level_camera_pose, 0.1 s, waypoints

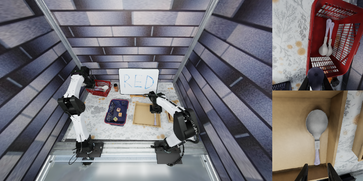R 182 712 312, 15 99 -2, 98 -15 -11, 35. L -430 610 543, -4 95 30, 3 -30 95, 22. Camera 799, 0 77 63, 100 0 0
R545678328515599498598485489035 L393652386496595530503470595022

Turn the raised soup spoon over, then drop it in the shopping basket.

R545678328515599499598485488034 L384655400493591541505459591000
